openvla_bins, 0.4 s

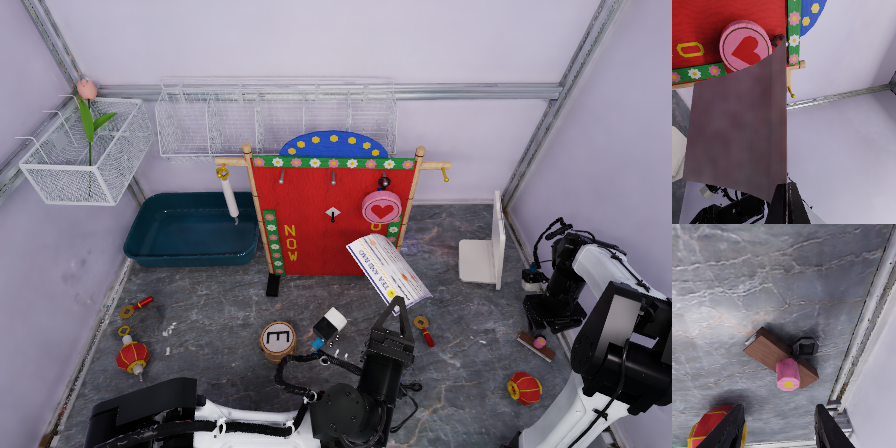R 467 240 797, 6 78 63, 100 -8 -1, 44. L 98 128 560, 31 -83 46, 5 -47 -88, 1. Camera 817, 2 -67 -75

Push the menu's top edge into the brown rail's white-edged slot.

128 148 142 127 127 127 128 128 128 128 128 128 128 0
